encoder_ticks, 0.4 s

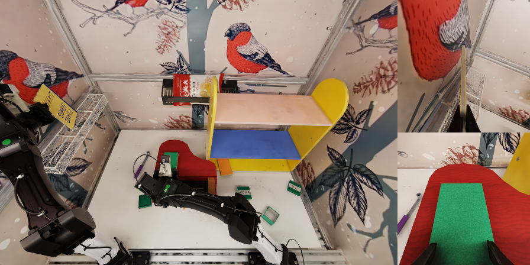R joints 69 132 118 -42 54 50, 330 146 182, 87 -1 -50, -1 -100 0, 55. L joints 42 96 120 -37 27 -9, 400 561 492, 94 26 -21, 32 -91 25, 4. Camera -50 21 875, 67 -1 -75, 0 -100 2
2829,3545,3392,1569,2666,2612,55,2526,3145,3418,1629,2353,1941,4

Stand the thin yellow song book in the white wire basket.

2830,3544,3395,1560,2664,2613,14,2527,3137,3420,1630,2352,1943,0
